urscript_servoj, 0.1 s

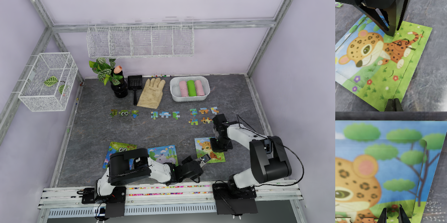R joints 11 86 40 -46 0 9, 206 -264 16, -2 0 -100, 4 -100 0, 11. L joints -81 117 53 27 -22 -6, 141 -163 18, 48 -66 -58, -86 -50 -14, 0. Camera -144 12 970, 53 -1 -85, -3 -100 0
servoj([0.1961, 1.5007, 0.7020, -0.7960, 0.0009, 0.1610]) # right
rq_move(225) # right
servoj([-1.4175, 2.0497, 0.9329, 0.4663, -0.3755, -0.0982]) # left
rq_move(255) # left

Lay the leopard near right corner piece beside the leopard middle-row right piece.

servoj([0.1904, 1.4625, 0.7474, -0.8754, 0.0013, 0.1523]) # right
rq_move(244) # right
servoj([-1.4178, 2.0540, 0.9324, 0.4491, -0.3611, -0.0970]) # left
